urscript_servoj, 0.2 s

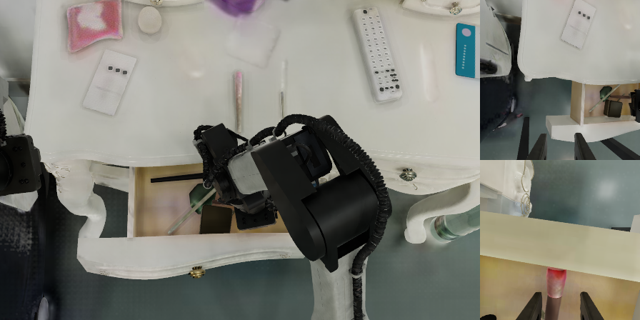R joints 28 120 48 -21 20 112, 265 -155 -92, 11 -33 -94, -99 -13 -7, 33. L joints 0 60 53 -54 11 -9, 256 197 178, 48 -19 -85, 4 -97 24, 23. Camera -4 4 895, 34 -12 -93, -3 -99 11
servoj([0.4867, 2.1006, 0.8330, -0.3669, 0.3493, 1.9474]) # right
rq_move(167) # right
servoj([-0.0034, 1.0444, 0.9280, -0.9380, 0.1975, -0.1585]) # left
rq_move(193) # left

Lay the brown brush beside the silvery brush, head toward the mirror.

servoj([0.4846, 2.1428, 0.8441, -0.3199, 0.3479, 1.9524]) # right
rq_move(165) # right
servoj([-0.0112, 1.0184, 0.9057, -0.9483, 0.2390, -0.1404]) # left
